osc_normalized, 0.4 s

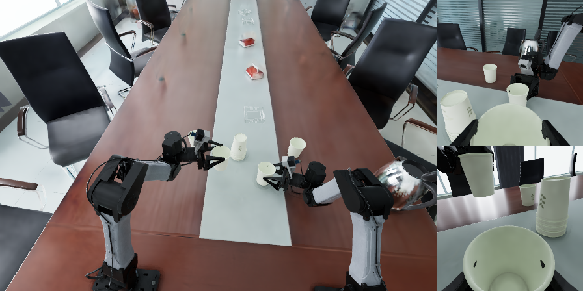R 422 -118 68, 25 97 -6, 96 -25 -12, 66. L 415 85 189, 20 -98 -3, -98 -20 4, 69. Camera -94 65 810, 66 4 -75, 8 -100 2

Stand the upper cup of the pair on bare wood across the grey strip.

[0.046, -0.262, 0.017, -0.012, -0.004, -0.173, -0.37, 0.071, 0.273, -0.124, 0.011, 0.010, 0.199, -0.41]
